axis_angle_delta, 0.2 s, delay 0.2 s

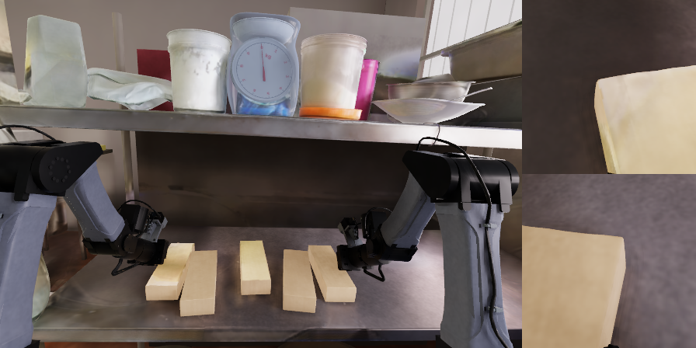R 454 -290 30, 78 23 -59, 20 -97 -11, 0. L 469 253 31, 78 -23 -59, -20 -97 11, 0. Camera -235 0 441, 98 -5 -20, -4 -100 4

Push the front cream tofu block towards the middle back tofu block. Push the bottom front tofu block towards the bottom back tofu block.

right position: -0.6 0.9 -0.5; rotation: 0.41 0.58 0.70 3.0
left position: -1.1 -1.0 -0.8; rotation: -0.33 0.69 -0.65 3.7
